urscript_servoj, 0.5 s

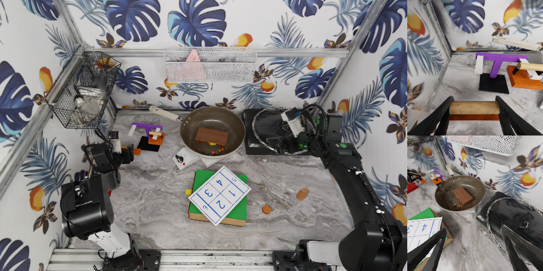R joints -2 77 70 -31 -36 -25, 382 -227 283, 66 56 -50, 64 -77 0, 93. L joints 24 95 39 32 20 8, 434 405 126, 93 -1 -38, -1 -100 1, 68. Camera -122 54 902, 62 0 -78, 0 -100 1
servoj([-0.0398, 1.3370, 1.2236, -0.5477, -0.6362, -0.4370]) # right
rq_move(3) # right
servoj([0.4208, 1.6525, 0.6792, 0.5651, 0.3434, 0.1386]) # left
rq_move(71) # left

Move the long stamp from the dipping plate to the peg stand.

rq_move(1) # right
servoj([0.4199, 1.6402, 0.6819, 0.5870, 0.3439, 0.1344]) # left
rq_move(182) # left
